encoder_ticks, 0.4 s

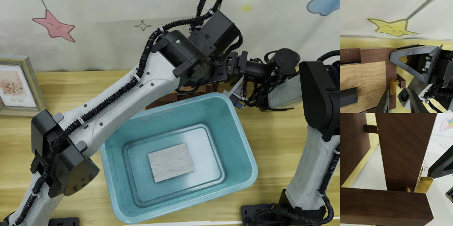R joints -1 129 50 82 -77 -92, 409 -154 103, 25 97 1, -10 1 99, 20. L joints -52 135 133 -58 0 -53, 358 -143 145, 31 -39 -87, -3 -92 40, 30. Camera 59 -5 726, 32 -5 -95, -6 -100 3
2036,3519,2620,2986,1177,997,20,1462,3587,3559,1393,2050,1440,30

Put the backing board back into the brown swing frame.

2036,3516,2617,2998,1177,995,10,1463,3611,3578,1383,2048,1442,30
